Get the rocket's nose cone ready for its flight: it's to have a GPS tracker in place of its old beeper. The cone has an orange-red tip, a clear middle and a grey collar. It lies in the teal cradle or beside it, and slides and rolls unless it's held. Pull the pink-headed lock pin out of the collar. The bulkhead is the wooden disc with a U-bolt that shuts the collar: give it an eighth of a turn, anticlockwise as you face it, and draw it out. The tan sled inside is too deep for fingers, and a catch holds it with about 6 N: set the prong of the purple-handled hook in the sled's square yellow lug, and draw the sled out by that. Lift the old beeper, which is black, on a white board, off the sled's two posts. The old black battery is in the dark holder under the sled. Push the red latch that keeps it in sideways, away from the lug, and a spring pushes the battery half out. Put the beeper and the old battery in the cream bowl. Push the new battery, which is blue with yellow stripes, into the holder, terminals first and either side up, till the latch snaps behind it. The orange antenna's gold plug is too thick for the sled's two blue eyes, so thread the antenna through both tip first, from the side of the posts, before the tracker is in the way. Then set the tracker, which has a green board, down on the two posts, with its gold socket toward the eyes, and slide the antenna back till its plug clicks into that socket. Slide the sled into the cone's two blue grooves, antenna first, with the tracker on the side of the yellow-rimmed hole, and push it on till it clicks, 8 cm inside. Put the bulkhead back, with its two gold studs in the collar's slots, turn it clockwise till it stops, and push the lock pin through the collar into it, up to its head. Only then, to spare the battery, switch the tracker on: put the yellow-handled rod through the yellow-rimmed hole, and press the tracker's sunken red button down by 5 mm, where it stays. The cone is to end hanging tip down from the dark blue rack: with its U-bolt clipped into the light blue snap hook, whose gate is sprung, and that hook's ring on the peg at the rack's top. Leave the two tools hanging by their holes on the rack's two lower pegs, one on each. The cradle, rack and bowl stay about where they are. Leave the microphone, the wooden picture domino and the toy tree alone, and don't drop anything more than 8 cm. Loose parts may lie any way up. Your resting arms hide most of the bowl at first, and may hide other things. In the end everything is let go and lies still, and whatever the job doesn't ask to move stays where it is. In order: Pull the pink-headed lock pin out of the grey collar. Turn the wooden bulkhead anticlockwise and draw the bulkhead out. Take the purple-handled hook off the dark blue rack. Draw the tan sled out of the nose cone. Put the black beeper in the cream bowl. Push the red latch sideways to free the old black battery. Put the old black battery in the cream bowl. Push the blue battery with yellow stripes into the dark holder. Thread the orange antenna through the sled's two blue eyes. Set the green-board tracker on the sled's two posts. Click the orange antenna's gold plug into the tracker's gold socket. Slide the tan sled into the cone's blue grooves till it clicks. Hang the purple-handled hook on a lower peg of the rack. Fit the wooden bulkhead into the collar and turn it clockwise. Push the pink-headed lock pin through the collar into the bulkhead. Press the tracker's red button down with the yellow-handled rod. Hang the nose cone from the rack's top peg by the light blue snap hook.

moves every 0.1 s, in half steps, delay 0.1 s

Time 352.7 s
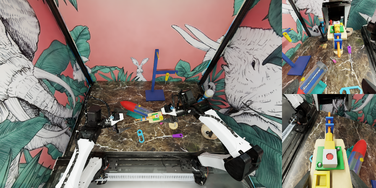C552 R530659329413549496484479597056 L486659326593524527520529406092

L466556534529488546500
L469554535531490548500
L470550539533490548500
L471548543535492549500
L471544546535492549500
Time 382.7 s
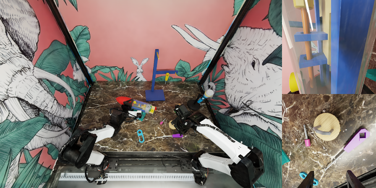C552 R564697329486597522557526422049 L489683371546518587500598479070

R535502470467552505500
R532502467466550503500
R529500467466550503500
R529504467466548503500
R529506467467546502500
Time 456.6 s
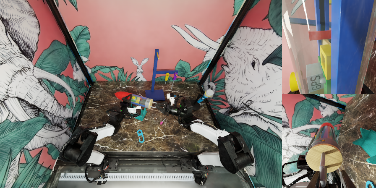C552 R530669355409511539521595522031 L488671374545500589509599495070

R548480479500512482509 L495498504
R536492480494520471505 L494492505
R525502483489526462500 L491486505
R519514491483532456500 L491484505498498501490
R519526491481534453500 L493478504
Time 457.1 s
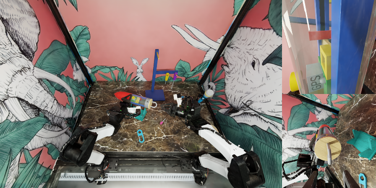C552 R537665351414521547533592520039 L488672374545501589509599494070

R524536495477540451500 L493472504
R529538494477542451500 L491470505
R530538495478544450500 L490468506500498500490
R533538495481544450500 L492468507
R533540495482546449500 L495466507
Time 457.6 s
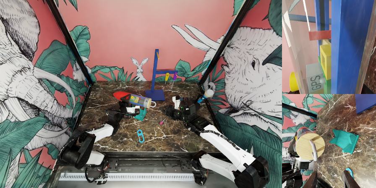C552 R537669348433547557558581501039 L486671374543502590509599493070

R533544498482546449500 L492466507503498500490
R533548495484548448500 L491466508
R536546496485548449500 L492466507
R534544494488548449500 L491464508
R534542494489548451500 L492462507504498499490
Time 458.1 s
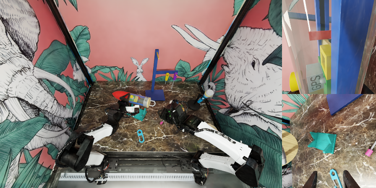C552 R537678345462569562577560480039 L485669375542503591508599493070

R530544492491548450500 L492462507
R531544489491546450500 L492462507
R528546486492546448500 L491462505
R528546486494546450500 L491460505502498499490
R525548483495544449500 L493460504
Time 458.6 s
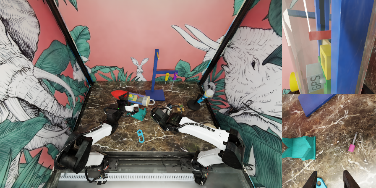C552 R535690343497580559584534458039 L483668375541502591509599493070

R525548483495544449500 L494460505
R526548481495542449500 L492462507
R526544481494538450500 L492466507503498500490
R531522484497528460500 L494468505
R540514492500522466500 L495470504
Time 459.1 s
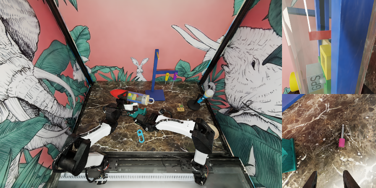C552 R531704341529581551578510439039 L482665376540502592509599493070

R544508499502516472500 L495468504
R539510506502514475500 L495466504
R534506505500508476500 L495464504
R533502508501506480500 L497466503
R533496508501502483500 L497468503
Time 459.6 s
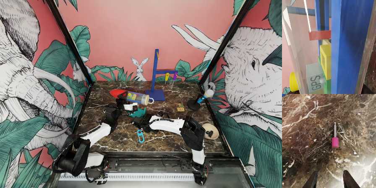C552 R533710340539579546574503432039 L481665376540503592509599493070

R535498510501502483500 L498470501
R533502508501500483500 L498472501
R535506507500498482500 L498476501
R536508506498498483500 L500482503504500499490
R534504505498498483500 L500484503
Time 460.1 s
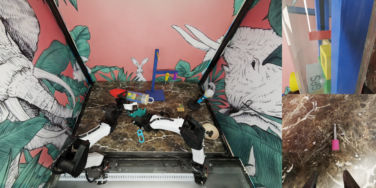C552 R534711341539580546572504431039 L481664376539502592509599494070

R530498504498498483500 L500484503
R527494501498498483500 L500484503
R527492498500498482500 L500484503
R527492498500498482500 L500484503
R527492498500498482500 L500486503
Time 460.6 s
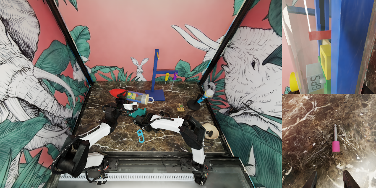C552 R535712342539580546572505431039 L481663376539502592509599494070

R529494496498498483500 L498490501
R524496495497498484500 L500494500
R519498494497498487500
R513500497496500493500
R506500498
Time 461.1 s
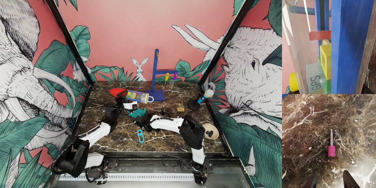C552 R538712342544577547573499432039 L481662376539501592509599495070

hold
hold
hold
hold
hold
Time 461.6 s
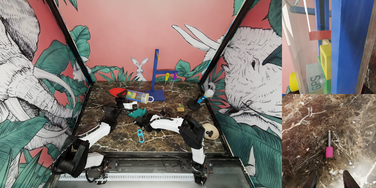C552 R539711342545576546573498432039 L481662376539500592510599495070

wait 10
R506518513503500500500
R515534524
R518534521
R521538521503500497500
R513534521
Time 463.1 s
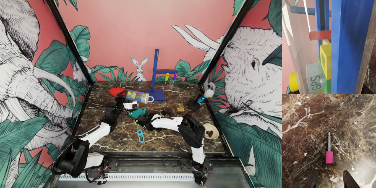C552 R541715344545577545572498430039 L481662376539500592509599496070

R511530519506498498500
R514526519505498496500
R513522518505498496500
R513518518505498496500
R513518515505498496500
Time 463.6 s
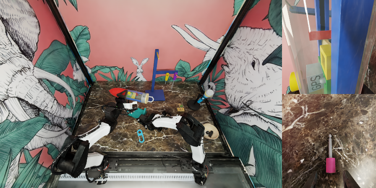C552 R543720347545577545571499430039 L481662376539501592509599495070

R515516514505496496500
R513514512506496495500
R512512511505498493500
R510510512505498493500
R511506509503498495500
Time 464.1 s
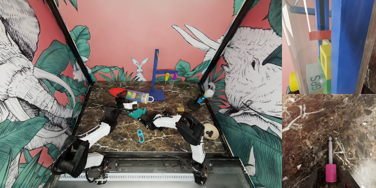C552 R545723348545577545572500430039 L481662376539501592509599495070

R509504508503498495500
R508502506503498495500
R508500503503498495500
R508500503503498495500
R508500503503498495500
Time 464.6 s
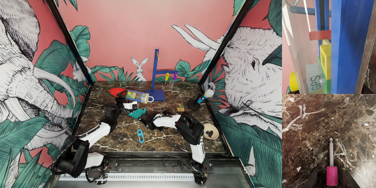C552 R545724349545577546572500430039 L481662376539501592509599495070

R508500503505498496500
R505500503
hold
R500496503
R498498501
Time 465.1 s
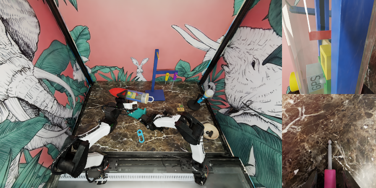C552 R546724349546575547572499431039 L481662376539501592509599495070

hold
hold
hold
R499498498500500500461
R499498498500500500461
R499498498500500500482
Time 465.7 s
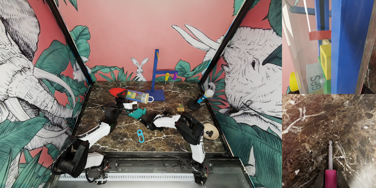C552 R546724350546575548572499431017 L481662376539501592509599495070

R499498498500500500487
R499498498500500500487
R500498500500500500487
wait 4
R499468498498502501490 L499500498
R500440497 L497500497501498502490
R497410497 L497500497
R494418500500502506490 L497502497
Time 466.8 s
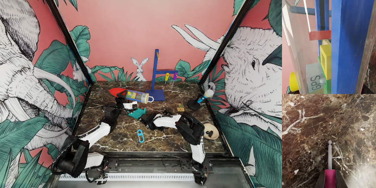C552 R546721349547575547572497431015 L481662376539501592509599496070

R501418489496504511490 L495502494504496505490
R507422478493506514490 L492504491505494506490
R509414468490508519490 L491504489508494506490
R502430475492508518490 L491508489505494503490
R502430472490508519490 L494512487505496506490
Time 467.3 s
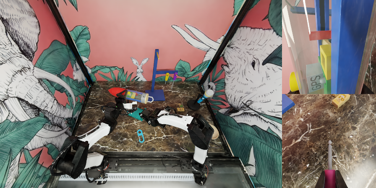C552 R547704348543577547571502430015 L480661376538500593506600498070

R505432469487508519490 L495512485505496506490
R507420465486508523490 L497510484509496508490
R505430472490508522490 L497508487508496506490
R499428472488508526490 L495508485509494508490
R492430470484508527490 L493510482511494509490
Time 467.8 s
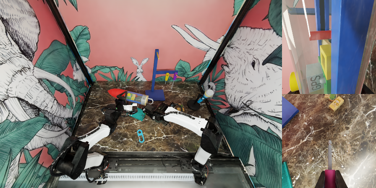C552 R547690345537582543569507428015 L480663374537500593502600500070

R488430471484508530490 L493512480511494509490
R473424475482508537490 L492514478515492514490
R463424476477510544490 L492514475517492517490
R449424481475508551490 L491516474517490520490
R439434481472508553490 L489518475517490520490
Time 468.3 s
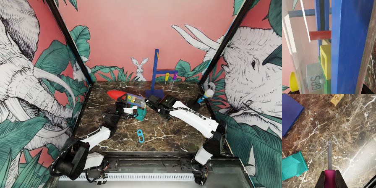C552 R544674343521590537563517424015 L479666371535498594493600505070

R430450484469504553490 L490514479513492515490
R422460486469502553490 L491508484512494511490
R416460491470500557490 L494504490510496505490
R411456495473500560490 L495504491507496502490
R410454496474498562490 L498506491
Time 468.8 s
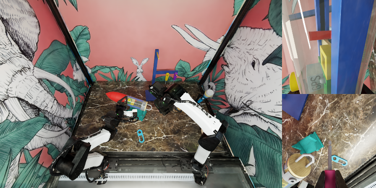C552 R533661344493596526553526419015 L478668369532496594484598510070

R408452495476494561490 L499510493
R410450491476492561490 L498512494
R411446489477490562490 L498514494
R416440488478488564490 L497512497
R419436488481486564490 L499510498
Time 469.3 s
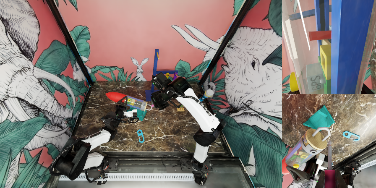C552 R521652344463591516544532416015 L478668368532494595484598511070

R431448493488488553490 L500506500
R435454501493486551490
R439456505499486551490
R451472511501488541490 L501502502
R462474511505490533490 L501502502
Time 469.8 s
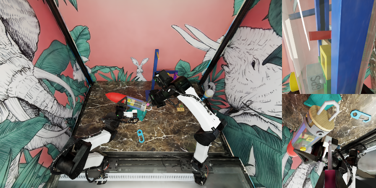C552 R514649343443582507539534414015 L478669368531494595484598512070

R468474512508492528490 L501500502
R472478511508492522490 L501498502499502498490
R477482510509494519490
R479480510509494519490 L501498502
R481482509507494518490 L501496502
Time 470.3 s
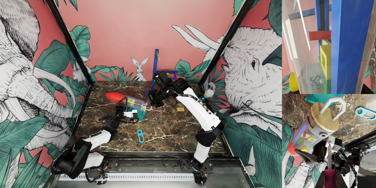C552 R512652345440580506538535415015 L478669368531494595484598511070

R482482510509494516490 L503496503
R482476507509492516490 L503496503
R483474504509492516490 L503496503
R483470504507492518490 L503496503
R483470504507492518490 L501496502
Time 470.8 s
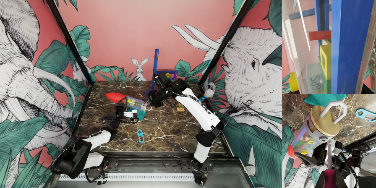C552 R512653346440580506538536415015 L478669368531494595484598511070

R483470502507494518490 L503496503
R483470502507492518490 L501496502
R484472500507494515490 L501494502
R489478499505494512490 L501492502
R493488498502498506490 L501492502
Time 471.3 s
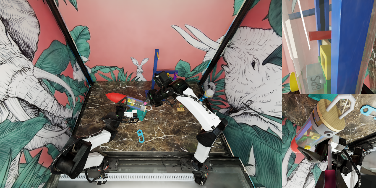C552 R510651347435576507538540416015 L478670368531495595484598510070

R497494500 L500494500
L500496500
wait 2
R501506502500500500490
R501512504500498503490
R501512504
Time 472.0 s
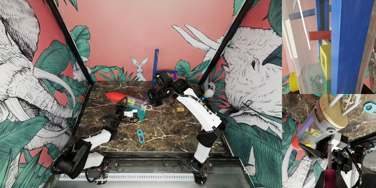C552 R509650347433574507538542417015 L478669368531495595484598510070

R502514506
R500514506
R502516506498500501490
R501512504
R501506504
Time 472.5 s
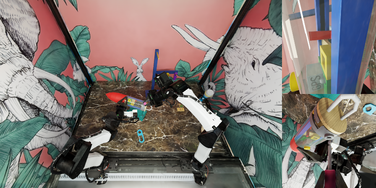C552 R510653348433574506538541417015 L478669368532495595484598510070

hold
R500504500
R500504500
R500504500
R502504499
R502504499
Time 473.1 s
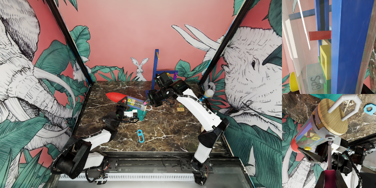C552 R510653348433574506537541417015 L478669368532495595484598510070

hold
hold
hold
hold
R498504504503500500490
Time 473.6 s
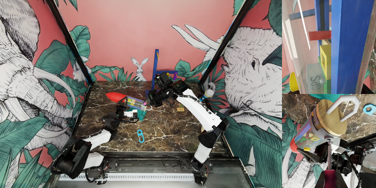C552 R510653348433574506537541417015 L478669368532495595484598510070

R498510510
R498514510
R496516511
R496516511
R496516511
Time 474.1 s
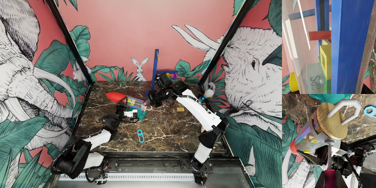C552 R510655349433574506537541417015 L478669368532495595484598510070

R497514508
R497516508
R497516508
R495516510
R496516511
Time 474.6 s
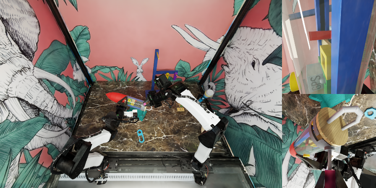C552 R510658350433574507537541417015 L478669368532495595484598510070

R495518510
R496520511
R495518510
R495516510
R495518510
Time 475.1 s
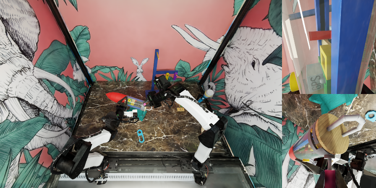C552 R509660351432573507537542417015 L478669368532495595485598511070

R495522510
R495520510
R495520510
R496522511
R496524511
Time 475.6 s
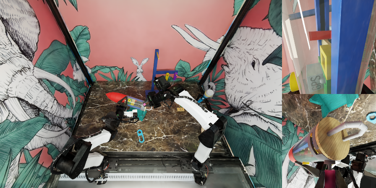C552 R509662352432573507537542417015 L478669368532495595484598511070

R496522511
R499522511
R499520511
R498520510
R499518508
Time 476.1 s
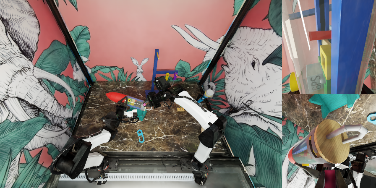C552 R509663353431572507537543417015 L478669368531495595484598511070

R499518508
R499518508
R499516508
R498516507
R498516507
R498514507
R500514506
R498510504
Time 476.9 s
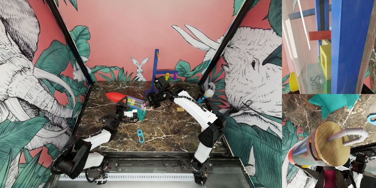C552 R509664353432573507537542417015 L478669369531495595484598510070

R500508503
R500506503
R500506503 L502496499
R500504500 L502494499
L502494499
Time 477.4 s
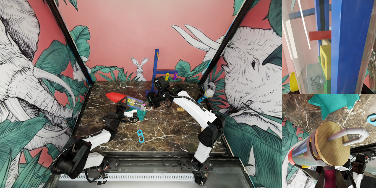C552 R509665354432573506537542417015 L478670369531496595484598509070

L502494499
R500502500500500500523 L502494499
R500502500500500500523 L502494499
R500502500500500500519 L502494499
R503496497
R503496497
R503496497
R503496497
R503496497
R503496497
R503496497
R503496497
R503496497
R502496496
R502496496
R502496496
R502496496
R502496496
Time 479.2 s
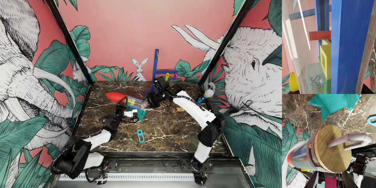C552 R509666354432573506537542417036 L478669368531495595484598511070

R500496497
R502496499
R500496500
R500496500
R500496500
R500496500
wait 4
R515462487
R529428472
R543410479511500498512
R546406489523498496512 L500504500
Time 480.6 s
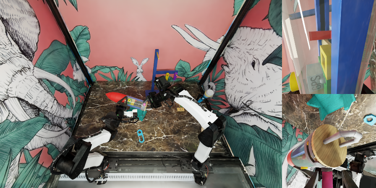C552 R511662353433574507537541417038 L478668368531494595485598511070

R545448509535494491507 L500506500
R540490529542492488500 L498506501
R534518542548490485500 L500506500
R529522555554488486500 L498506501
R524508561560486487500 L498506501
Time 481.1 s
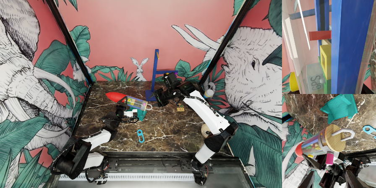C552 R521655354436575519543555428047 L478668368531494595485598512070

R522496565565486486500 L498506501
R525490566566488485500 L500506500
R525486566566488485500 L500506500
R526488567565490484500 L500506500
R526488567565490481500 L500506500
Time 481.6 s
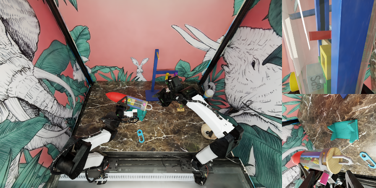C552 R528659362442573538554568451047 L478668368531494595485598512070

R526486567564492479500 L500506500
R526484567564492476500 L500506500
R528482569564494476500 L500506500
R529480570563496475500 L500504500
R530480569563496472500
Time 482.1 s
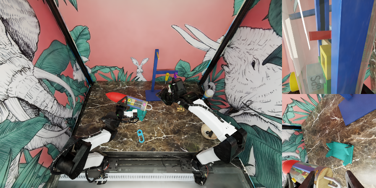C552 R535662370451566556567570476047 L478668368531494595485598511070

R530478569563498472500
R532478568562500471500
R532474568560502469500
R532478570559502467500
R533482572558504466500
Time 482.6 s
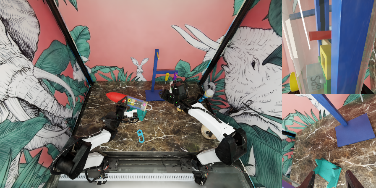C552 R542666379462557573581559497047 L478669368531495595484598511070

R535484571557506464500
R536484569554508464500
R535484571551510461500
R536488569550510460500
R536492566547512460500
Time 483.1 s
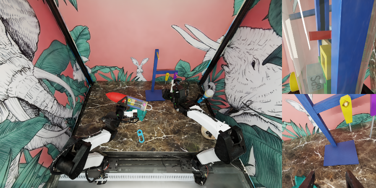C552 R550668388476543587593537508047 L478669368531495595484598511070

R538492565546514458500
R538488565544518459500
R538486565543518461500
R529478565538516470500
R521472561533512480500
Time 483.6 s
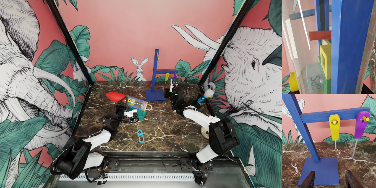C552 R557671398492529595599509506047 L478669368531495595484598511070

R510466555529508488500
R500460543524504495500
R496462538521502500500
R492470533515500503500
R492482533511500504500
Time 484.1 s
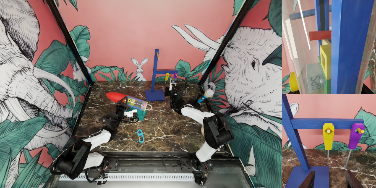C552 R560670405497521598600499503047 L478669368531495595484598511070

R489492533508498503500
R488494532508498503500
R488496532507496505500
R487492527508496506500
R487486525510496505500
